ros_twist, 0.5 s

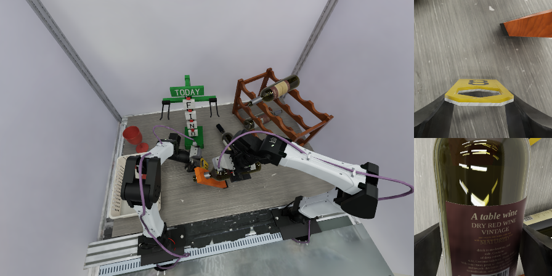R 207 -45 175, 8 48 -87, 99 9 14, 74. L 299 82 61, -22 -89 -40, -97 25 -1, 52. Camera -27 107 824, 53 -8 -84, -17 -99 -1

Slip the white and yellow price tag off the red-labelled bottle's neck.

right_twist: {linear: {x: 0.000, y: 0.000, z: 0.000}, angular: {x: 0.00, y: 0.00, z: 0.00}}
right_gripper: {position: 0.058}
left_twist: {linear: {x: 0.007, y: 0.032, z: -0.032}, angular: {x: 0.03, y: -0.02, z: -0.01}}
left_gripper: {position: 0.047}
